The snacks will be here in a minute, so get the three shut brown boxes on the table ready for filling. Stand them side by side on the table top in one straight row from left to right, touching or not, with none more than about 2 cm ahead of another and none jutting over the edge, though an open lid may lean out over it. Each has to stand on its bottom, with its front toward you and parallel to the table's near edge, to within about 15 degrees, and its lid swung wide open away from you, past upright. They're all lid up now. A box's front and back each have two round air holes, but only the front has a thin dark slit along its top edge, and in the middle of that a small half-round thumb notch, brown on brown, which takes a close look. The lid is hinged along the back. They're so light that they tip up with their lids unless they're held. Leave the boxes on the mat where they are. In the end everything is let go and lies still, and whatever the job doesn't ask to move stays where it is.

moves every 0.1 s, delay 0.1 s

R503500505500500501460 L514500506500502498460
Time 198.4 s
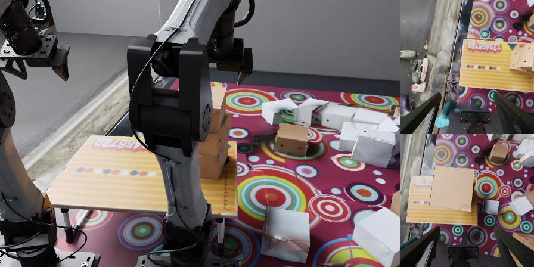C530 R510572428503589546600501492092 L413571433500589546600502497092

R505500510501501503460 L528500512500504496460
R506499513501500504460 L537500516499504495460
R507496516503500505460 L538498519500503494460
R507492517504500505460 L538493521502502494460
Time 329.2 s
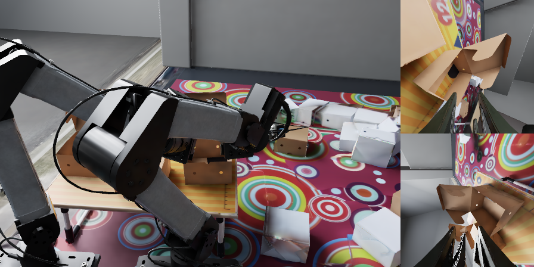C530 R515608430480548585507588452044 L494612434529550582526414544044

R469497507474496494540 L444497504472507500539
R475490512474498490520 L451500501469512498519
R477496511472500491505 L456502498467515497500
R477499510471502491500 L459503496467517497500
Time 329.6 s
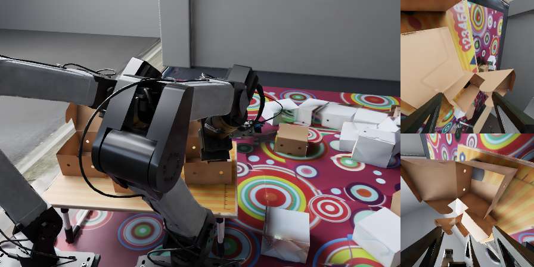C530 R500610429470572562514568428087 L469610438521575563529434569087

R477499510471503491500 L460502497468518496500
R476499511471503491500 L460505500468519496500
R474499513472502491500 L457507502468519496500
R472499513472502492500 L455506505470518496500
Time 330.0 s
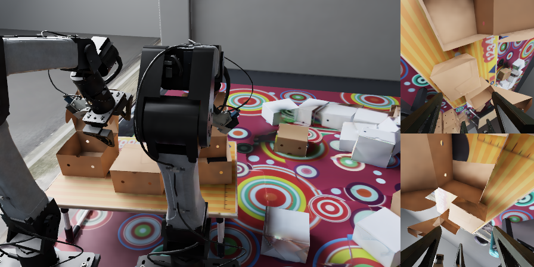C530 R488611429471591528522535409087 L447610437522594526534467588087

R480506516485504494500 L480513508484515494500
R488514518497506495500 L505521511496511493500
R493519514502506496500 L521527504500507494500
R492526509501505497500 L523534499498503495500
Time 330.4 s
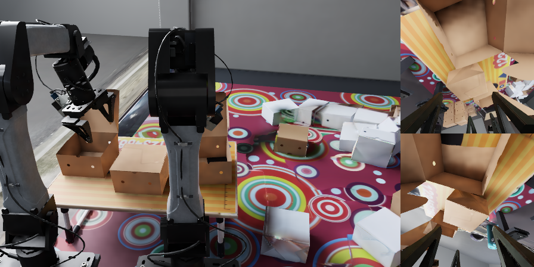C530 R480613433474596513523519405087 L437611441525596511542479588087

R491529507500505497500 L523540492495501495500
R490530507500505498500 L522539492494499495500
R494521504499504498500 L517531490493498496500
R498513501498503497500 L513523489492498497500
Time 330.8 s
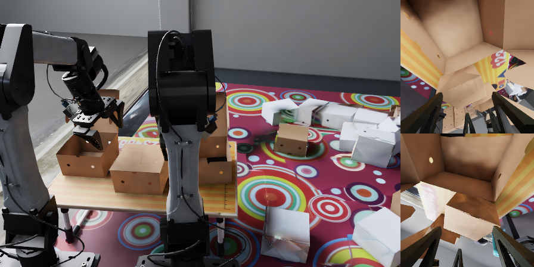C530 R477621435475595517521522405087 L442618443527595514544474586087

R500506502499502497500 L509519490493499497500
R500505503499502497500 L508518491493499497500
R500505503499501497500 L508518490493500498500
R500505503500501497500 L508518490493500498500
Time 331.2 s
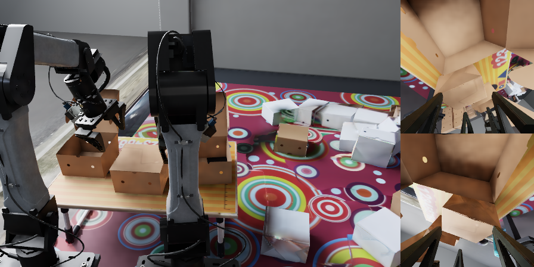C530 R477622435475596516519521404087 L443619443528595514542475587087

R500503503 L507515492494500498500
R500502502 L504508495497499498500
L502503498
hold
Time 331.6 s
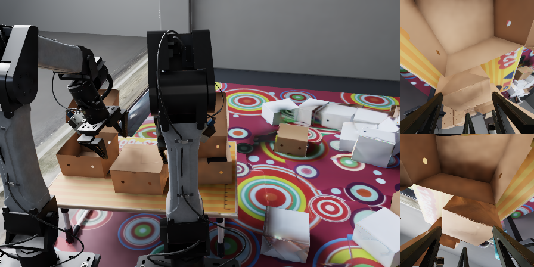C530 R477623435477596516519521404087 L444623440529595509542479588087

hold
hold
hold
R500506499502500501500 L501505500502500499500
R501512499504500501500 L502511499504500498500
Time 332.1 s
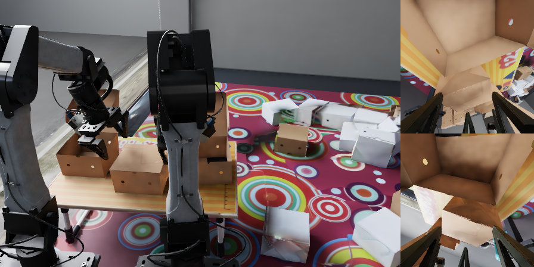C530 R477624436478596517519521404087 L445624441530595509541478589087

R501509497 L501508497503500499500
R502505497503500501500 L501505496503500499500
R502502500506500502500 L501501500506500498500
R502502499506500502500 L501502499506500498500
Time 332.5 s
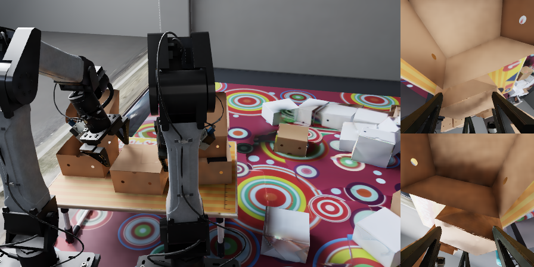C530 R477629435477596519519523405087 L445629440531594511541476588087

R502498498504500502500 L501499499504500498500
R498498498502503501500 L503497499502497499500
R495498499501506501500 L505498498500493500500
R495499499500510501500 L507499498500490500500
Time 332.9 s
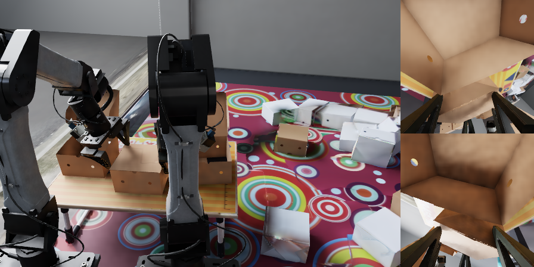C530 R477630436477595523518527405087 L446630440533593515539472588087

R493500498500511501500 L507499497500488501500
R494500498500509502500 L505499497499491500500
R494500498499508503500 L506499496498493498500
R493500497498505504500 L507499496498495497500
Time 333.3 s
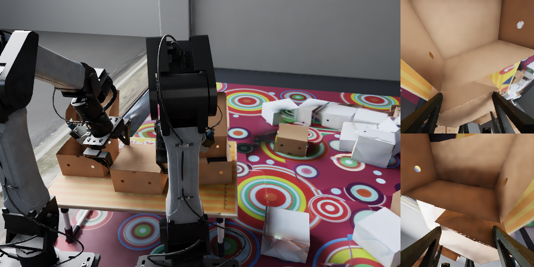C530 R477630436483595526512528405088 L446630441528594519534472590087

R492500497499504505500 L508499496498497496500
R492500497499503505500 L508499495498497496500
R492500497499503505500 L508499495498498496500
R491500497498502505500 L508499495498498496500
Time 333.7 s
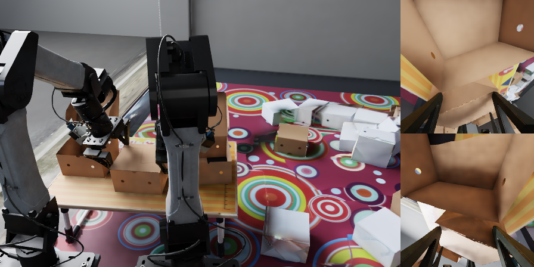C530 R478630436484595526511528405088 L446630441527594520532472590087

R491500497498502505500 L509499496498499496500
R491500497499502505500 L509499496498500496500
R491499497499502505500 L509499496498500496500
R491500497498501505500 L509499496498500496500
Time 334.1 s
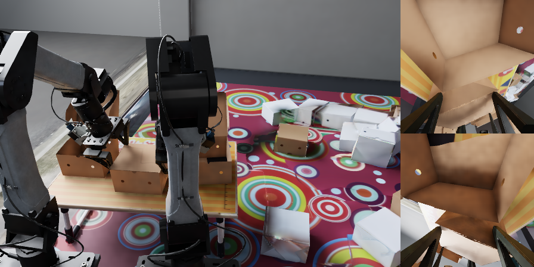C530 R478630436484595526510528404088 L446630441526594520531472591087

R491500497498501505500 L509499496498501496500
R491499498499501505500 L509499495498501496500
R491501498497501505500 L509500496496501496500
R491502498495501505500 L509502496494501497500
R491504498493501505500 L509503497492501497500
R491505499491501505500 L510504498491501498500
R491503498488501505500 L510502498489501499500
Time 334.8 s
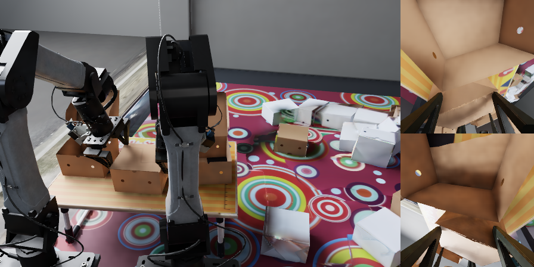C530 R478630436485596525509526404088 L446630441526595519531474591087

R490502497486501505500 L509501497486501500500
R490501498485502505500 L509500496484500500500
R490501496484502506500 L509500495484500501500
R490501496483502506500 L509500495484500501500
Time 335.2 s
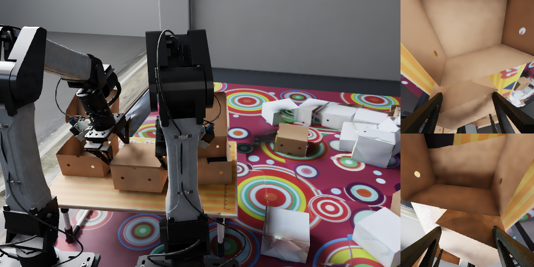C530 R478629437487598514510516402088 L446629442523597508532485594087

R489501497483502506500 L509500495484500501500
R489501497483503506500 L509500495484500500500
R489501497483503506500 L509500495484499501500
R489502497484504507500 L509500495484499501500
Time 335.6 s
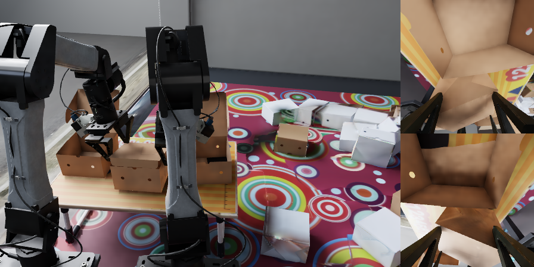C530 R478627437489599499510501401088 L445627442518598495532499595087

R489502498484505507500 L509501496484499501500
R489503494488505507500 L509502493487499499500
R489505492491505507500 L509504490491499498500
R488506488493505507500 L508504486493499498500
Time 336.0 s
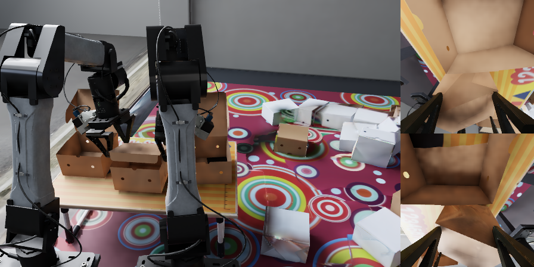C530 R478625437489599489510490401088 L445626441515598485532510594087

R488506485493505507500 L508504483493499498500
R489502486494505507500 L507500484494499497500
R489498488495505507500 L507496487495499497500
R491496492498504507500 L507494491497499496500
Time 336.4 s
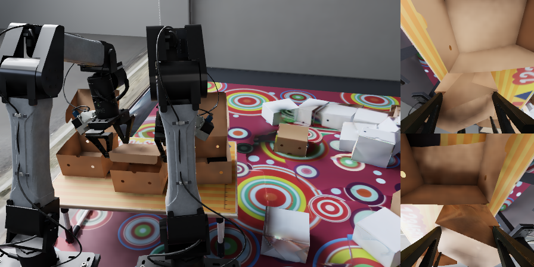C530 R478625436489599489510490401088 L445625440515598484532510594087

R492494493500504507500 L506492492499499496500
R492494493499504507500 L506493492499499496500
R492494495499504507500 L506493494500499496500
R492494497499504507500 L506493495500500495500
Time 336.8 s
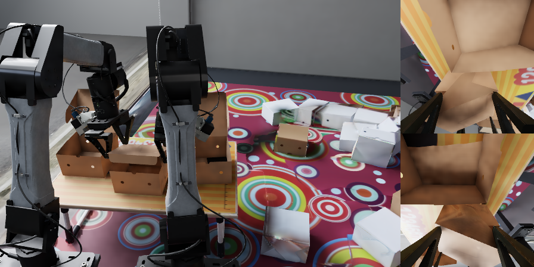C530 R478625435488599489510490401088 L445625439515598484531511594087

R492494497499504506500 L506493495500500495500
R491494497499504507500 L506493496500500495500
R492494497499504507500 L506493496500500495500
R492494497500503506500 L506493497500501496500
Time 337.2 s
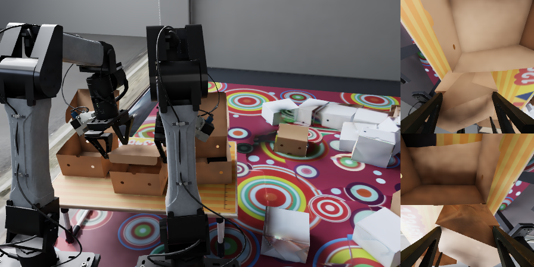C530 R478625434488599489509490401088 L445625439515598484531511594087

R491495498500502506500 L506494498500501496500
R491495499501501505500 L506495500500501496500
R491495501501500504500 L506496501500500496500
R491495501501499504500 L506496501500500496500
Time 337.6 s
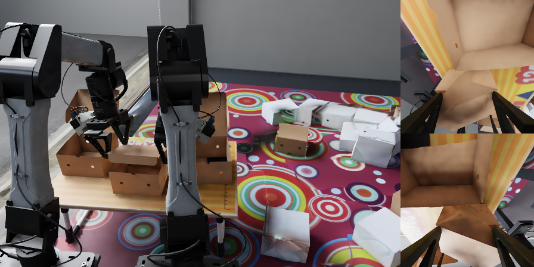C530 R478625433486598488506488401088 L445625438515597483531511594087

R491495502501499504500 L506496501501500496500
R491495502502499504500 L506496502501500496500
R491495502502499504500 L506496502501500497500
R491495502502499504500 L506497502501500497500
R491495502502499504500 L506497502501500497500
R491495502502499504500 L506497502501500497500
R491495502502499504500 L506497502501500497500
R495494503502492504500 L503496504502507496500
R497493504503487505500 L501495506502512496500
R498493506503485505500 L500495507503513496500
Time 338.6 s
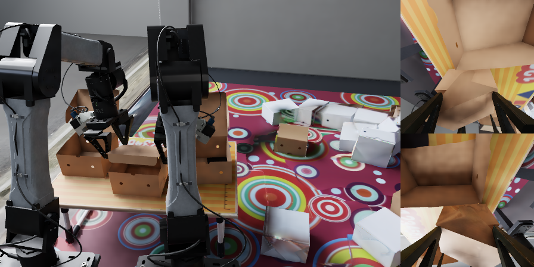C530 R478625433486598487507488401088 L445624437516597482534511593087

R502493507504483504500 L496495511505515497500
R506493509506481502500 L491495514506517498500
R508495509506482500500 L488496514506515500500
R510494509508484499500 L487496514508513501500
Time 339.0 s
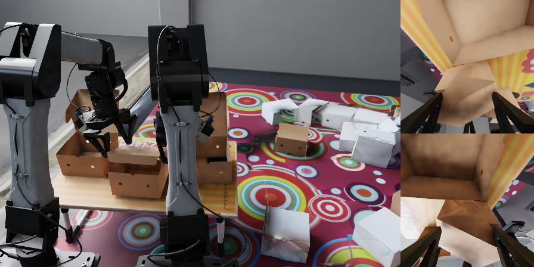C530 R477624432481597486519489402088 L447623436521596481546508588087

R512492509510486499500 L484496514510511501500
R513493508509488497500 L483497514509508503500
R514494506508491496500 L481498512508505505500
R515498505505493494500 L481501510506504507500
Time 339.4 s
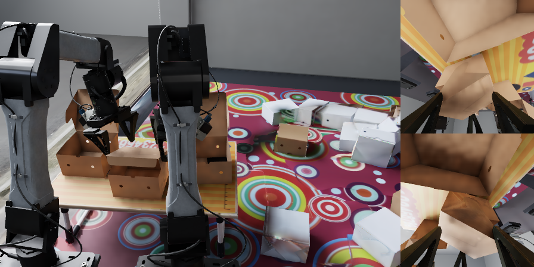C530 R475622433477597488527495404088 L449621437525595482553502585087

R516500504504494493500 L480502510505503508500
R516500504504494493500 L480503509504503508500
R516500504504494493500 L480503509504502508500
R515500504503495494500 L482503508504502508500
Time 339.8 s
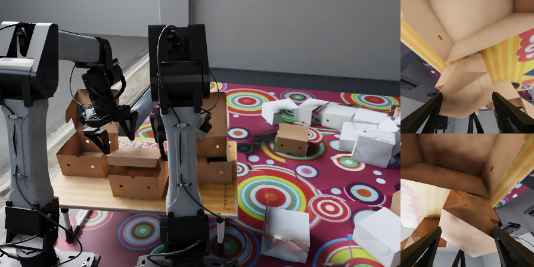C530 R475622433477597489529496404088 L448621437526595483554501584087

R512500503503496494500 L485502507503502507500
R509500503502498495500 L489502505502502506500
R505499502501499497500 L492501504502501504500
R503500501 L496500503501500503500
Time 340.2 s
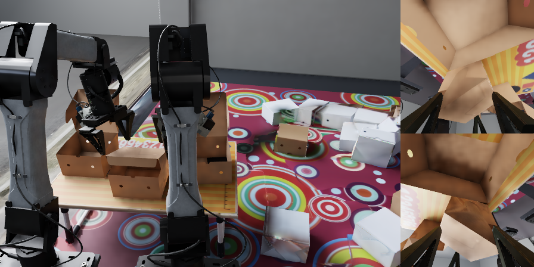C530 R478622434481598490533497406088 L445622439521597485556501583087

L498500503
L500499502
L501499502
L501499501
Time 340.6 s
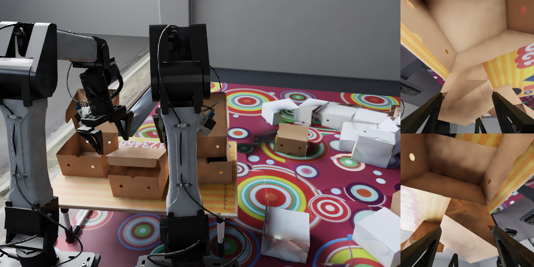C530 R479622434483598491533497406088 L444622439519597486556502583087

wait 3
R499499501
hold
R498476491514506503460 L498478490512492494460
R497453480526512506460 L496455479524485488460
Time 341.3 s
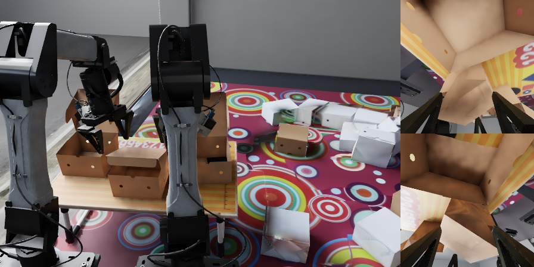C530 R479622434482598493533499406078 L444621440519597488556499583077

R494452461535513507460 L496451459534482486460
R491468453537512506460 L501462450539482487460
R489494446533511505462 L505486442536483489463
R487506446531510503482 L504502441533483490484
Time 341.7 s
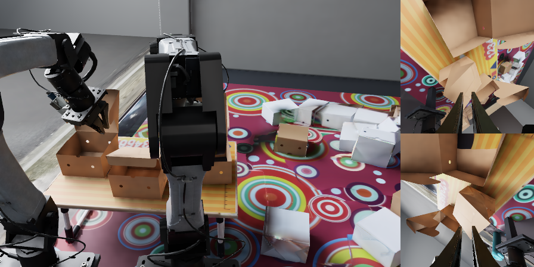C530 R478604424477589540522545413009 L442605430530588537539453580008

R491517449532511502500 L503516442534482491500
R496526453534513501500 L498527447535480491500
R503551471528512497500 L495554467523480493500
R511569493525514493500 L489572491514478496500
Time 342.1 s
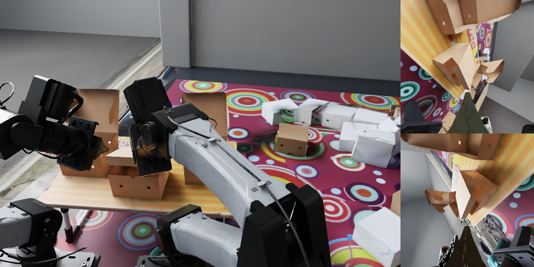C530 R468608404468563571521577440000 L449607408539558572526418552000

R515555514515519495500 L489560511505478500500
R512531522507519500500 L493535519503483501500
R511512518503514501500 L493515516502488502500
R510517506498507496500 L492519506499494505500
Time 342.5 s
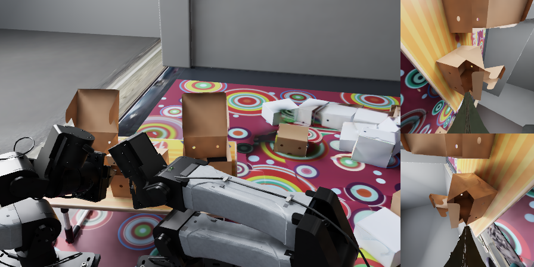C530 R467620407477549584511587453000 L450620410531549582513413547000

R507516500498503496500 L493517501498497505500
R505513500498502496500 L494515500498498504500
R505513500498502496500 L495515500498498504500
R505513500498502496500 L496514500499499504500
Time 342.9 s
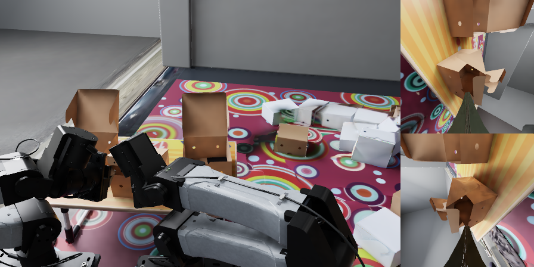C530 R468622408479549585509587452000 L449621411528549583513413548000

R504511499498501496500 L496512500499499503500
R503506500 L498507500
R501503500 L499503500
hold
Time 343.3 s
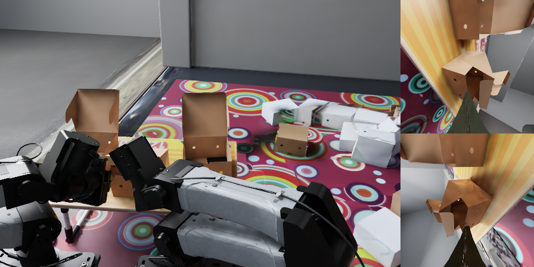C530 R470624408482551584511586450000 L448624411525551582514414549000

hold
hold
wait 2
R500500505 L502500504
R500500510500498500500 L504500508500499501500
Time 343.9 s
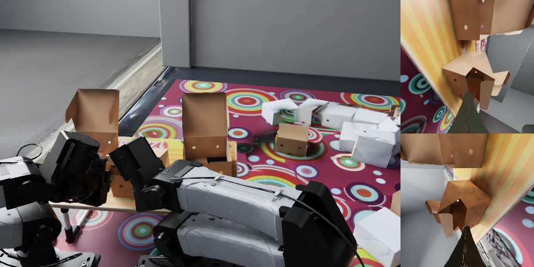C530 R470624408483551584511586450000 L448624411525550583514414548000

R500502513499497499500 L504502511
R497504512498494498500 L503504511
R495505511498493497500 L503502512
R494505511498493498500 L504503512498503501500
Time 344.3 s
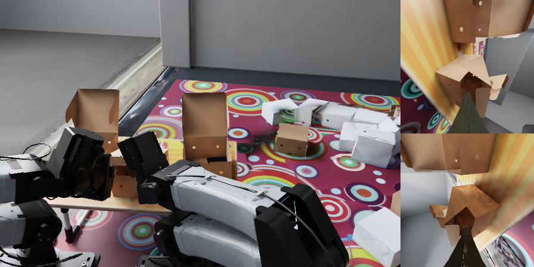C530 R471623414485549586508587452000 L449624416522549584512413548000

R494506507498493498500 L505508508498504501500
R494506503497494498500 L506511504498504500500
R494505501498494499500 L505511501498504500500
R495502501499495500500 L504511500498503500500
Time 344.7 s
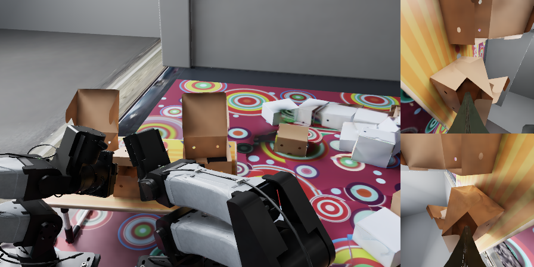C530 R471625417484550585510586451000 L449625419521550584512413548000

R496501500500496500500 L503509500499503500500
R496501499499496500500 L503510499499503500500
R496501499499497500500 L503510499
R496501500 L503509500
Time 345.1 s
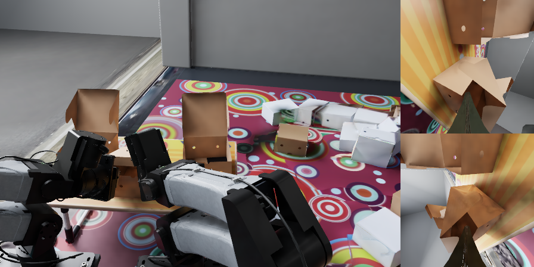C530 R471625417483551584511586451000 L449628420522550584513413548000

R496500500 L502508499498502501500
R497499500 L502508497497502501500
L501508496497502501500
L501507496497502501500
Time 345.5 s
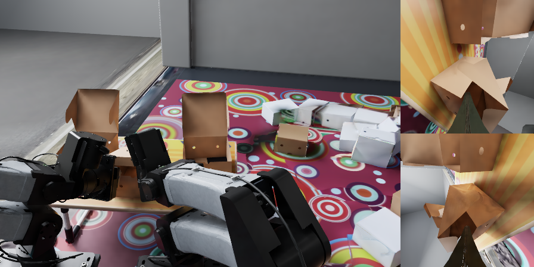C530 R470626417481551584512586450000 L450628421522548585512413547000

L501507496497502501500
L501507496497502501500
L501507496497502501500
L501507497497502501500
L501506497498502501500
L501505497
L501505498
L501505498
L501504498
L501505498
L501504498
L501504498
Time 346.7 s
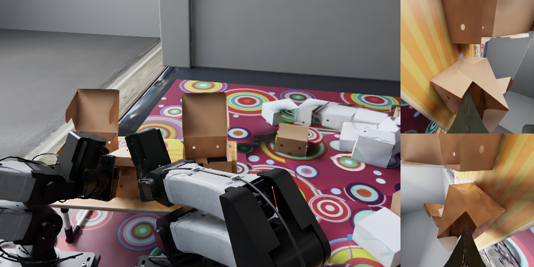C530 R470626417481552583512586450000 L450628421523549584512413547000

L501504498
L501504498
L501504498
L501504498
R501486505 L501504498
R503473511 L501504498
R501465517501497500500 L501504498
R497466519500493500500 L501504498
R494472522498490498500 L501504498
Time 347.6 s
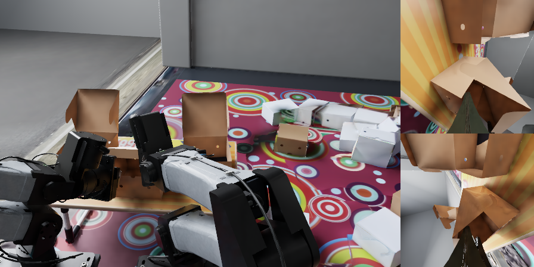C530 R472616422482549585510587452000 L450628421523549584512413547000

R493475525498489498500 L501504498
R492480523498489498500 L501504498
R490484527499493499500 L501504498
R489485532500497500500 L500504498
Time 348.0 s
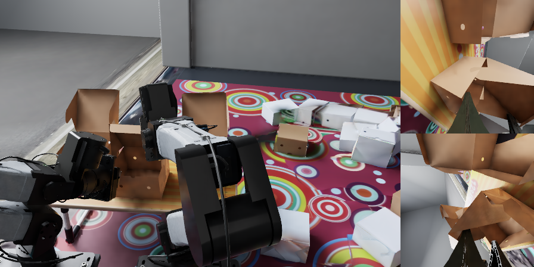C530 R472607431478551583513586451000 L450629421523549584512413547000

R490485536500500500500 L500504498
R493491538500505500500 L501504498
R495495540500509500500 L501504498
R498499536500511500500 L500504498
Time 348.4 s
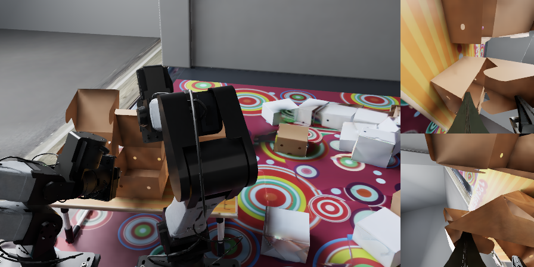C530 R469604443479552583514585450000 L450629421523549584512413547000

R501503535500512501500 L500504498
R500505535501512501500 L501504498
R500506529500509501500 L501504498
R500506521500506501500 L500504498
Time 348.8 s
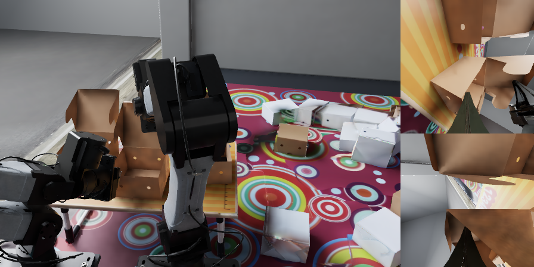C530 R469605456489552584508585448000 L450629421523549584512413547000

R499502511 L500504498
R499501505 L501504498
R498493489 L501504498
R496487475 L500504498
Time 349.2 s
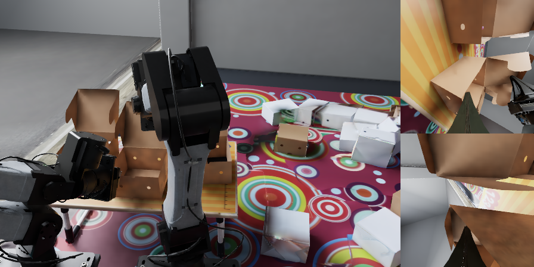C530 R469607459491552585507585448000 L450629421523549584513413547000

R497486475 L500504498
R497488469501499501500 L501504498
R499500461498497499500 L501504498
R497502457498496499500 L500504498
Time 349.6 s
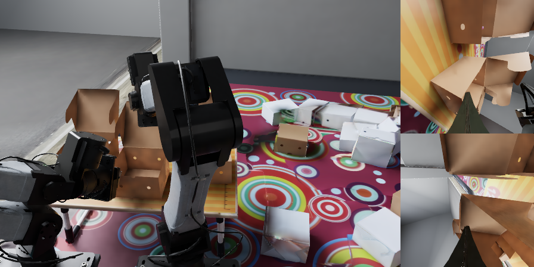C530 R469600451490551586507586450000 L450629421523549584513413547000

R499504457499495500500 L500504498
R501511456498494500500 L501504498
R502517454497493500500 L501504498
R499515467498494500500 L500504498
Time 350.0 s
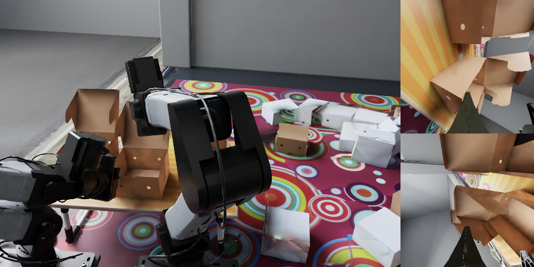C530 R470598438486550586509587451000 L450629421523549584513413547000

R498518468498494500500 L501497500
R499524464497495499500 L502490502
R500526461496496499500 L503484504
R501520471497498499500 L503482505
